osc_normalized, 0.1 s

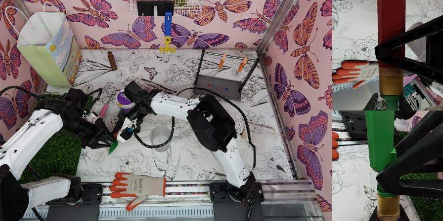R 203 160 103, -51 72 -47, 43 69 59, 20. L 160 162 142, -14 -62 -77, 49 -72 49, 26. Camera -93 -21 849, 47 -2 -88, -2 -100 2

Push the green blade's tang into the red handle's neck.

[-0.002, 0.001, 0.001, 0.000, 0.000, 0.000, 1.00, -0.012, 0.031, 0.042, 0.009, 0.006, -0.008, 0.44]
